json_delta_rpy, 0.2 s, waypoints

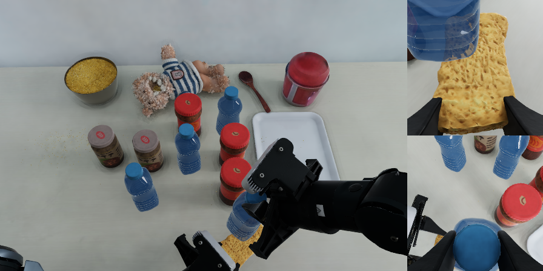R 186 -61 246, 39 49 -78, 78 -62 0, 33. L 135 -26 75, 53 -62 -58, -76 -65 0, 45. Camera 12 24 702, 55 0 -84, -1 -100 0

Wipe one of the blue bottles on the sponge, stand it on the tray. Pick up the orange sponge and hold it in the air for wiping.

{"right": {"position": {"x": -36.1, "y": -27.1, "z": -7.6}, "rotation": {"roll": -1.5, "pitch": 1.4, "yaw": 0.1}, "grip": 0.00}, "left": {"grip": 0.00}}
